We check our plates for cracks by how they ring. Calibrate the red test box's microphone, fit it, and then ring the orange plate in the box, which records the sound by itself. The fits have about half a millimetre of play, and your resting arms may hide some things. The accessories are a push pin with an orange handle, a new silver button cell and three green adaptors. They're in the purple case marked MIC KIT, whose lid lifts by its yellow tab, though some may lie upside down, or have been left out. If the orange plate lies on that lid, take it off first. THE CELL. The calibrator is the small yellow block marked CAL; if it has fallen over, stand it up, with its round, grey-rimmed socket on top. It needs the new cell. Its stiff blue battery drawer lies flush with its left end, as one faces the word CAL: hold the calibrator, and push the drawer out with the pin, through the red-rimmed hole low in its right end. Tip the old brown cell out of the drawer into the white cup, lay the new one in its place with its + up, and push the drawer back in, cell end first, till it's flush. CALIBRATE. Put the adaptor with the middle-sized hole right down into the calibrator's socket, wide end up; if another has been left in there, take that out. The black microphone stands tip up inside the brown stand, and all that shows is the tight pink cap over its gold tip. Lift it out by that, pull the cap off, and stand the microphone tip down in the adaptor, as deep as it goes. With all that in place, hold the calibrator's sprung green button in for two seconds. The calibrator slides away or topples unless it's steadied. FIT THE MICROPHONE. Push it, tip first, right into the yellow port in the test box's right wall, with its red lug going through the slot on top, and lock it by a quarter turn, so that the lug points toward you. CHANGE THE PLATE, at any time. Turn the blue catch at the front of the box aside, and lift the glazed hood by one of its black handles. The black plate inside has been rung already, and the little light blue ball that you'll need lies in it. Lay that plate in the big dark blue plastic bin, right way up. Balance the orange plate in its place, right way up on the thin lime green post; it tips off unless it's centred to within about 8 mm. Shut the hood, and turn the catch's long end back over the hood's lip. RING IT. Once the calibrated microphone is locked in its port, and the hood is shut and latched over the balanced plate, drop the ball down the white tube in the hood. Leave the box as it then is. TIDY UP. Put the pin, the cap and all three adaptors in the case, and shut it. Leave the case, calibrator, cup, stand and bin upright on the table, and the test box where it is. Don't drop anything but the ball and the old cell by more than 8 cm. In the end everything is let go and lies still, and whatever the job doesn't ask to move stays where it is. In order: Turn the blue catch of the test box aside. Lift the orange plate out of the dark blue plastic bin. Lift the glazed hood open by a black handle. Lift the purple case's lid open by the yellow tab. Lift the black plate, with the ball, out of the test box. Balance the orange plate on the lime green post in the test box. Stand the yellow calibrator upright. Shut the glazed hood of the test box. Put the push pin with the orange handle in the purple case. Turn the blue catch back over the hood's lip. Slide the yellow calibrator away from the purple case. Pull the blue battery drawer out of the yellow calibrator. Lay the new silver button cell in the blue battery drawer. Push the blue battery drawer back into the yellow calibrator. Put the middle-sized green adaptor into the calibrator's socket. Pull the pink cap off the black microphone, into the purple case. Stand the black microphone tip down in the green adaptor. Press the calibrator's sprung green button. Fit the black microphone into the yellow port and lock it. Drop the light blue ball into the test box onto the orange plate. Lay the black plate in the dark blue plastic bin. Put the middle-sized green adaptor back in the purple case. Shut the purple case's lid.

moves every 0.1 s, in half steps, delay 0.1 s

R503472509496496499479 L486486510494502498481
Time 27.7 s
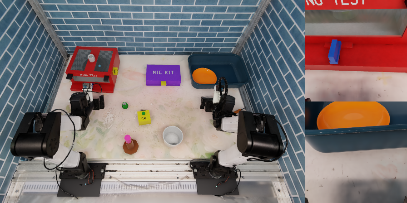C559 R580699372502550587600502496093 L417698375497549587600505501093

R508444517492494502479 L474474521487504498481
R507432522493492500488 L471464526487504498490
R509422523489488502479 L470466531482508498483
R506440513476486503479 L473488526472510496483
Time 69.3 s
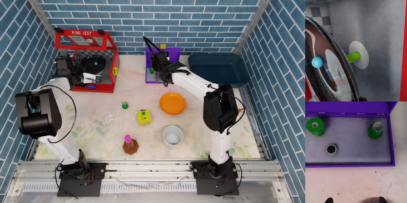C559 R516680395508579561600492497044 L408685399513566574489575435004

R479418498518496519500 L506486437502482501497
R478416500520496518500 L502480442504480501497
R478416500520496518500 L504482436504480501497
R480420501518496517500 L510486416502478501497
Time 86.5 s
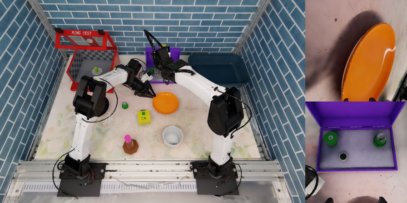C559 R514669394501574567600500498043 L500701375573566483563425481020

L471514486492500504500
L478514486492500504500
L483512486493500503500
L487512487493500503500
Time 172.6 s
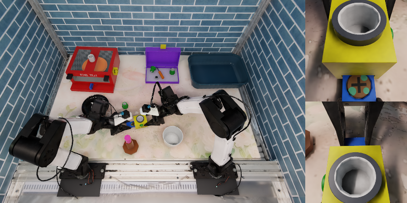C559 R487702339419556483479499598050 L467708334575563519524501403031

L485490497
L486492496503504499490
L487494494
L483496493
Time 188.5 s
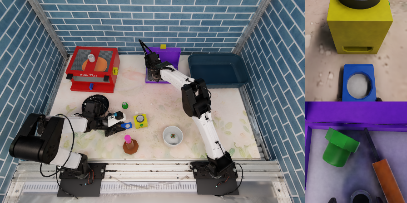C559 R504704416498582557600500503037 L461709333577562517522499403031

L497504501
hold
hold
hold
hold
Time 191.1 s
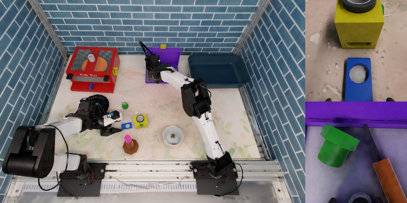C559 R504707416498582557600500503037 L456704332575564519523502403053

R501508498 L493476496499504494500
R501506498 L499478494500504493500
R501506498 L502478497502504494500
R501506498 L503478502502502494500
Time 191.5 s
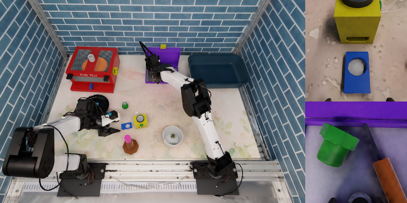C559 R504707416498582557600500503037 L454704331574564517523500403053

R501506498 L505478503502502494500
R501506498 L504478505503502492500
R500506500 L504482505503502495500
R500504500 L502488501
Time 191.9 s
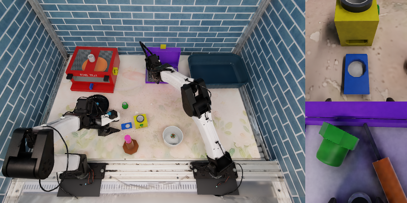C559 R504707416498582557600500503037 L454702331575563517522501402053

R500504500 L503494499
R500504500 L500498500
R500504500
hold
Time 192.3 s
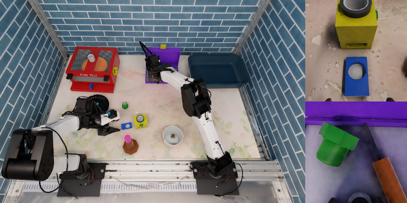C559 R504707416498582557600500503037 L455701331576562517521501402053

R500504500
R500504500
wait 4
R500502500498500499463
R500502500498500499463
R501504498498500499479
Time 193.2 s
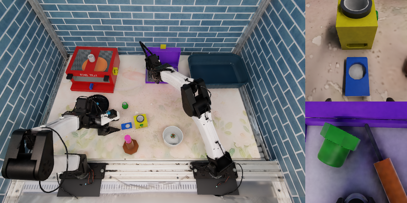C559 R504708416498582557600501503023 L455701332576562517521501402053

R502502497498500499479
R502502497498500499479
R501472498
R501442498500500500490
R500418500
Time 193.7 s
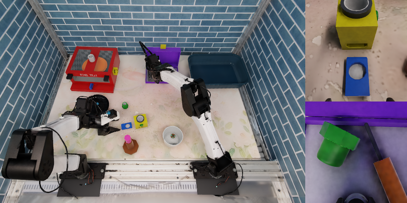C559 R504706416498583555600500503023 L455701332576562517521501402053

R509404494500504514490
R518394483494506527490
R519408482494506527490
R516406479495508533490 L521486516496496488500
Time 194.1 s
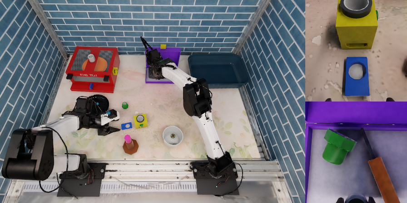C559 R507700415495586551600505501023 L455701332576562517521501402053

R506412473495506537490 L544470531492494476500
R499426468493504536490 L551462539491494470500
R497426469492506541490 L561448545492492466500
R499420473493506543490 L564440552492490461500
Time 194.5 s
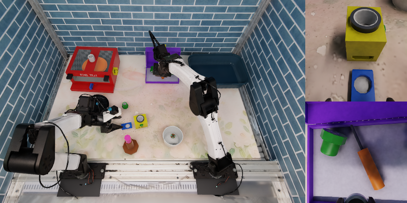C559 R509695412485587546598518497023 L460698336581556517524495403053

R498420474495506540490 L560440547493490464500
R498412474496506543490 L561436550492490461500
R496410473496506546490 L563432553491488458500
R493416474497506541490 L561436550492490461500
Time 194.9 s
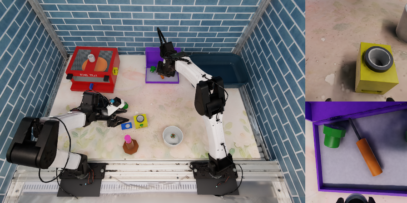C559 R511691410475587542595531491023 L467693342587545519528487405053

R495412475497506544490 L561430552495490461500
R494410477499506545490 L564422556496488459500
R494414477499504542490 L559426553498488463500
R494408480500504543490 L557422555498488460505
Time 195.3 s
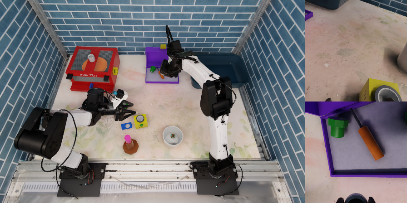C559 R514686405461585536587547483023 L477686350593529522530475408053

R494406480499504545490 L558418557498486460505
R494412477500504543490 L552424556498484463500
R495410475500504543490 L555420555499484461500
R495410475499504545490 L554418557499482458500
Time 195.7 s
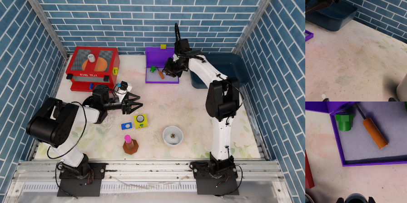C559 R516681403449579534577559476023 L485679357596516525529466411058

R492412476501504542490 L550422552499482461500
R495410475500504543490 L550420552498482460500
R496408473499504545490 L551416553497480457500
R495410475501502542490 L546424550496482459500
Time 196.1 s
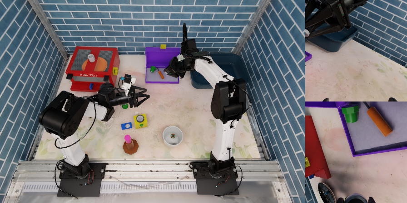C559 R518676400438572531565569469023 L494671365595501530528459413058

R498408474500502543490 L546426550494482458500
R497408472499502545490 L545424551493482457500
R495412471500502540490 L540428548493482460500
R495412471500502540490 L542430545495484463500
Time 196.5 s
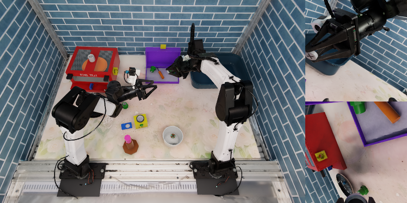C559 R520671397428563530551577461023 L503663373593487535525451416058

R495410471501502542490 L545432544497484469500
R497412472501500542490 L550434545499486473500
R495420478505500532490 L534452532497488479500
R498414474505500537490 L516478520494490487500
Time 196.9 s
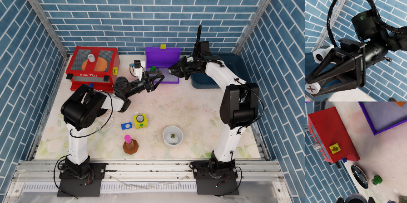C559 R521667395421553530538581455023 L511652379589475538522450416058

R499410468501500542490 L502500511491492492500
R499414468502500537490 L500506507492494494500
R502412472505500537490 L502504504493494496500
R499414473506500535490 L502502504496496495500
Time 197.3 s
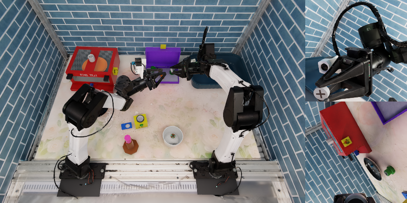C559 R523663392415543531524583449023 L511652380588475541523448418058

R498420470505498532490
R499422473505498529490
R497428479509496523490 L499496497
R497432476508498524490 L501492496
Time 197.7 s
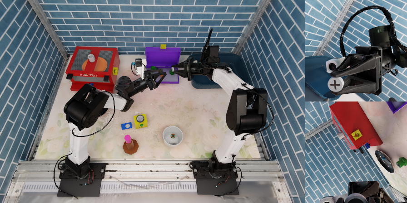C559 R524659390411535531513583445023 L511654381587475543524445420058

R499434473504498527490 L498492496
R499436468502500530490 L499494497
R499432473503498528490 L499496497
R497434476509496523490
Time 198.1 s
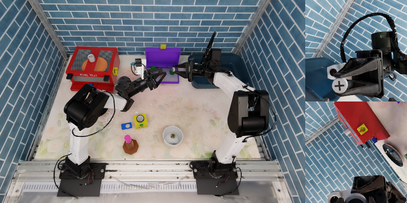C559 R524658389409528532504580440023 L511653380587474542523446419058

R495436482513496516490
R495440482515496510490
R496446481514494507490
R496448481516494505490
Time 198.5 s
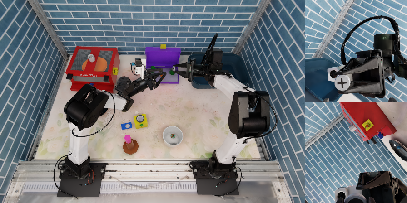C559 R524656388408523532499579439023 L511652380587473542523446419058

R496450481516494505490
R497456483514496504490
R498474489508496503490
R498494496
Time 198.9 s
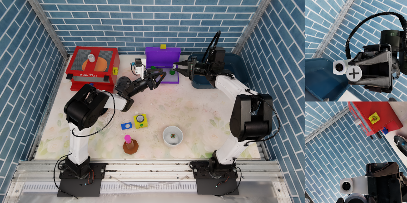C559 R524649386407519532498584445023 L511652380587473542523446419058

R500508500
R501510503
R501510503
R501510503
R501510503
R501508503
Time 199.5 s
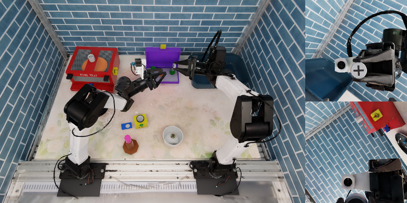C559 R524649386407518531498584445023 L511652380587473542523446419058

R501508503
R501508503
R501506503
R501506503
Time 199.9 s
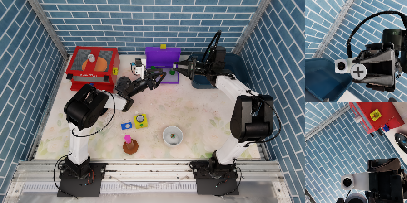C559 R524649386407519531498583444023 L511652380587473542523446419058

R501504503
hold
hold
hold
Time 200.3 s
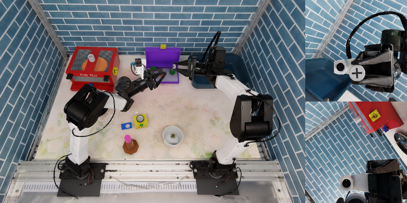C559 R524650386407519531498583444023 L511652380587473542523446419058

hold
L518496509496498502500
L533490515
L535488516
L537486520
L531498525496494502500
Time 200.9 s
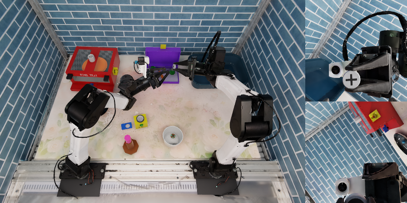C559 R524650386407519531498583444023 L516649380587473541522446419058

L530504527496494502500
L522504522496494502500
L518502519499494502500
L517498518
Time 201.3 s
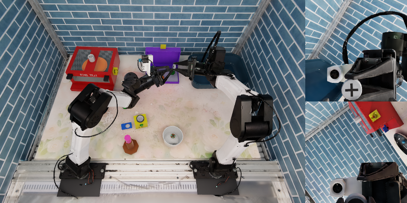C559 R524650386407519531498583444023 L519650382587475542522444420058

L518496519
L520494518
L520494518
L516496515
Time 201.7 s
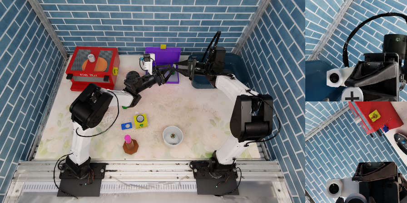C559 R524650386407519531498583444023 L521648384587474542522444420058

L513500513
L507504512
L505504511
L505502511
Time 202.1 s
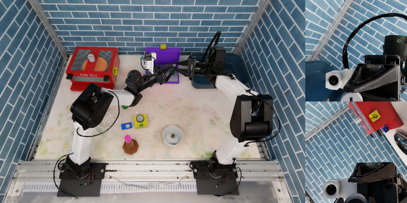C559 R524650386407519531498583444023 L522648384587475543523444420058

L505502511
L504500508
L502500504
hold
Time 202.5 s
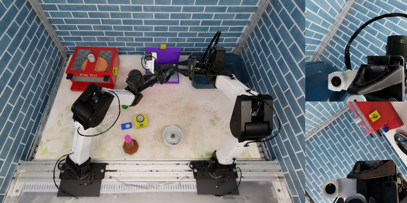C559 R524650386407519531498583444023 L523649386586475544524445420058

hold
hold
L502502501
L502506501
L502506501
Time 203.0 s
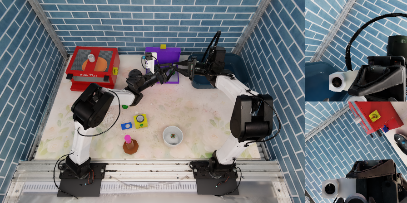C559 R524650386407519531498583444023 L523649386586475544525445420058

hold
hold
L499496497
L499496497
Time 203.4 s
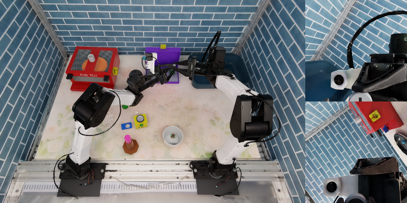C559 R524650386407519531498583444023 L523650386586476544525445421058

L498496499
L498496499
L498496499
L498496499
L498496499
L499496497
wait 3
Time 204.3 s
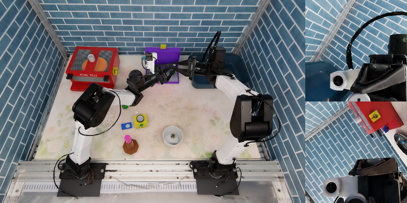C559 R524650386407519531498583444023 L523649386586475544525445420058

hold
hold
L500500500498502499460
L500500500498502499460
L500500500498502499460
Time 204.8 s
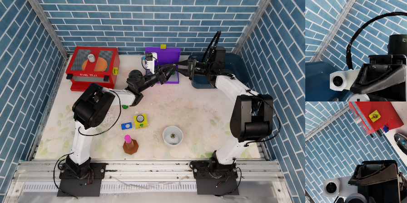C559 R524650386407519531498583444023 L523649386586475544525445420031

L500500500498502499477
L500500500500502500478
L500500500500502500478
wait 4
R500500500500500500528
R500500500500500500528
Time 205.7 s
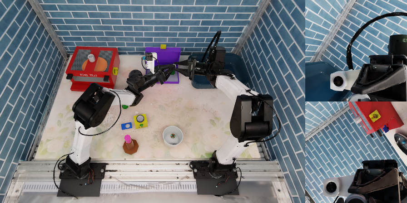C559 R524650386407519531498583444026 L523649386586475544525445420022

R500500500500500500523
hold
L498500503
L498500503
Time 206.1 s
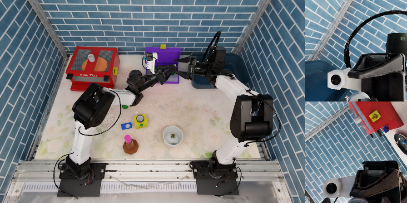C559 R524650386407519531498583444049 L523649385587475542523445420022

R527494489 L476502493
R555490479503500499500 L454504482501496503490
R557486475 L451506477
R531492460516488498500 L441504466500498514490
R498494448528476497500 L438494452503498524490
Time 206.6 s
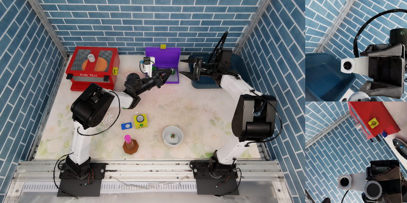C559 R533652387409521535497582444049 L519656384587480544526442423022

R482494447530474498500 L448492451504500527490
R475506447533474498500 L449508450503500535490
R469516446535472497500 L447532450499502542490
R470510451533474498500 L452546456494500542490
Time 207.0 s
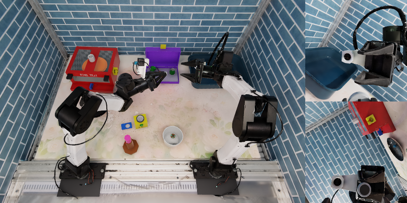C559 R532654382406519529505590456049 L510655376589491544533447422022

R467510452537474498505 L449550454493500543490
R467516452538472496505 L446554448494502546490
R471518457531476497500 L451552451492502541490
R471522457533474498500 L447554450493502543490
